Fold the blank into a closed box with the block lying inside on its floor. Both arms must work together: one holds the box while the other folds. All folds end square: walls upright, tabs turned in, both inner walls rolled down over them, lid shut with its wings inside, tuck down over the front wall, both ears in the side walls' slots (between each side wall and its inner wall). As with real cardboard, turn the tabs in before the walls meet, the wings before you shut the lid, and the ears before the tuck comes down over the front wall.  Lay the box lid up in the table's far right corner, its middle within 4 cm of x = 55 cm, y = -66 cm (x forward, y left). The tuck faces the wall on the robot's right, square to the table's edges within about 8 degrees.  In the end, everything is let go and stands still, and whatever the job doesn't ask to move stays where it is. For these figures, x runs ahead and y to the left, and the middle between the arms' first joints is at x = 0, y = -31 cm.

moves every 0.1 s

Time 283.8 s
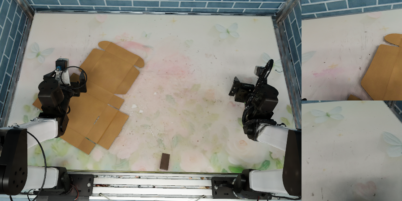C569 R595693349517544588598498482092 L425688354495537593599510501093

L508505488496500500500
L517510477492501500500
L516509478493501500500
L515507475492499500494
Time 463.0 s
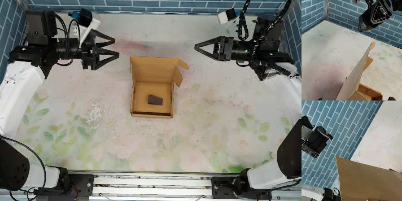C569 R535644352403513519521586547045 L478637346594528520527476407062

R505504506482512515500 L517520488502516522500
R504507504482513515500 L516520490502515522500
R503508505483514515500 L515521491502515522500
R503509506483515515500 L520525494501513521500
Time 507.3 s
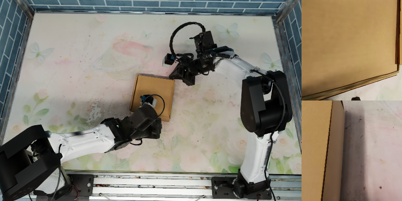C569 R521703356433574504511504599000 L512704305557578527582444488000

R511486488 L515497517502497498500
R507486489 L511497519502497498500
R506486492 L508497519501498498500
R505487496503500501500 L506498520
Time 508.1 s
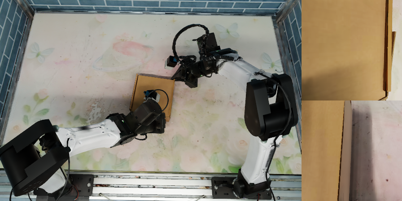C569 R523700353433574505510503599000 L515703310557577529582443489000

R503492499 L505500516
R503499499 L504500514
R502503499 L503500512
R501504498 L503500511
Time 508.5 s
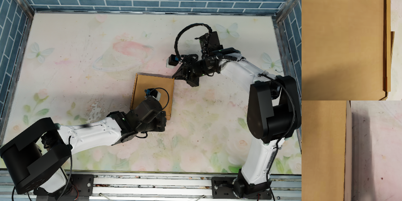C569 R523698353432573507511501599000 L516703311558577528581443489000

R500503498 L502500510
R500503498 L502500510
R500503498 L503500510
R500503498 L502499510
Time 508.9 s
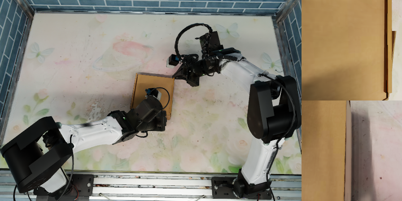C569 R524698354432573507511500599000 L516704311558577527581443488000

R499503497 L501498509
R499503497 L500498507
R499503497 L500498505
R499503497 L501498504
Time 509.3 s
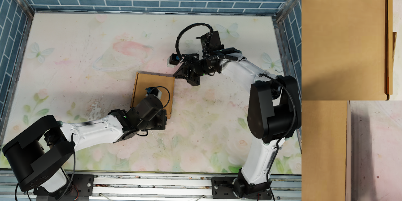C569 R524698354432573508511499599000 L517704312558577527581443488000

R499503497 L501498504
R499503497 L501498504
R500503497 L500498504
R500503497 L500498503
R499503497 L500498503
R499503497 L500498502
R500503497 L500498502
R500503497 L500498503
R500503497 L500498502
R500503497 L500498502
R500502497 L500498502
R500502497 L501498502
R500502497 L500498502
R503501504 L497497492
R507499511 L495495482
R511494518499501500500 L490494473
R515488524501502501500 L487494463
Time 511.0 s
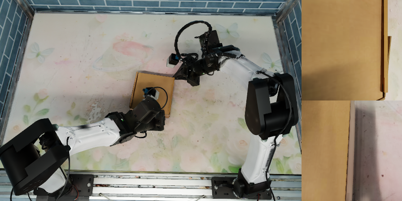C569 R525700354433574502510506599000 L514701312557575534581443488000

R521472523504508501500 L483498462499508501514
R527458524508514502500 L478505463499515504509
R524457522509514502500 L481510468498516506506
R526447519512517502500 L477511471498520507505
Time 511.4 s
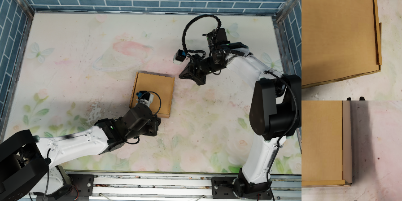C569 R530696353433575504519512597000 L509698309559572537581444481009

R527443518512518501500 L473511472498523507507
R529446516512519500500 L469513471498524508505
R530447518512520499500 L464513468499529509509
R531450516512520498500 L461514465499533510508
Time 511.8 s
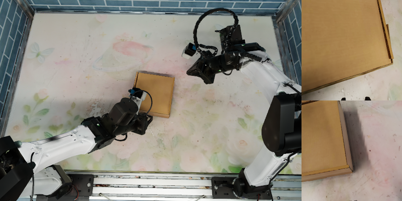C569 R536684351434574514533511594000 L499696311560572536580451466020

R524461517511516498500 L457514464500535510513
R517470519511512498500 L457514462500537510509
R512478521511508499500 L458514460500539509513
R510482520511506499500 L460513459499540509509
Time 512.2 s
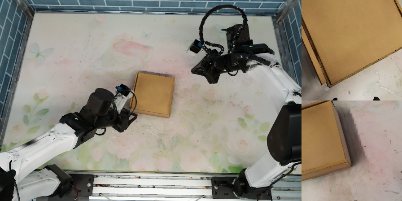C569 R539680351436575518540511591000 L486695314559573533576462447034

R510481520512505499500 L464512460498541508513
R509480521512505499500 L470510463498541507509
R509479521512505499500 L481505475499541504512
R509479522513505499500 L491504484499541502508
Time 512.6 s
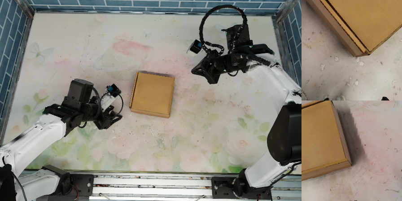C569 R539680351437575519541511590000 L470697317556579524562479424052

R508479521513504499500 L501507492498541502511
R506482519511503499500 L507507497498539501508
R503488514508502500500 L511507500499538499511
R500493510505501500500 L513507501499536498508
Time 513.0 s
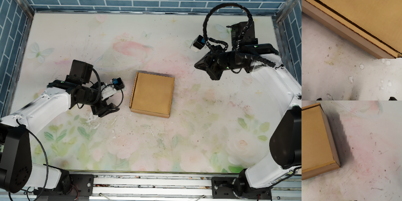C569 R541677354439574527544503590000 L468699328553584514537492408065

R499495506503500500500 L514507501498535498511
R499496503 L515507500498534498508
R499497501 L514507500497533499511
L512507496496531499507
